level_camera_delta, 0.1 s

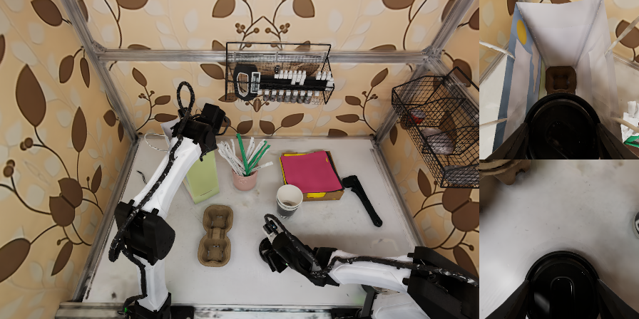R 109 846 296, -39 76 53, 80 -1 60, 69. L -154 626 549, -34 76 55, 86 1 52, 68. Camera 887, 0 78 62, 100 0 0

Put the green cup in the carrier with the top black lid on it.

R508499502500500500498 L500500500500500500499
